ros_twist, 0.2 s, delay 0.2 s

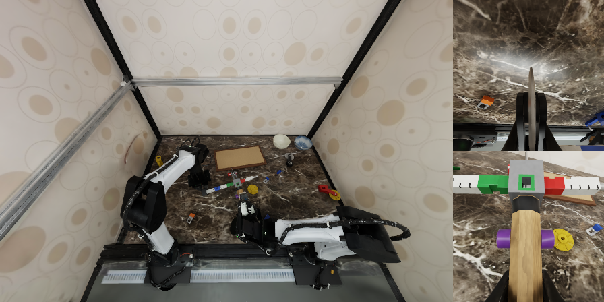R 192 -20 98, 84 16 -52, 26 -96 11, 28. L 267 175 115, -17 -15 -97, 27 -96 10, 20. Camera -55 64 799, 63 -1 -77, -1 -100 0

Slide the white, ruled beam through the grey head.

right_twist: {linear: {x: 0.000, y: 0.000, z: 0.000}, angular: {x: 0.00, y: 0.00, z: 0.00}}
right_gripper: {position: 0.000}
left_twist: {linear: {x: 0.002, y: -0.015, z: 0.002}, angular: {x: 0.00, y: 0.00, z: 0.00}}
left_gripper: {position: 0.000}
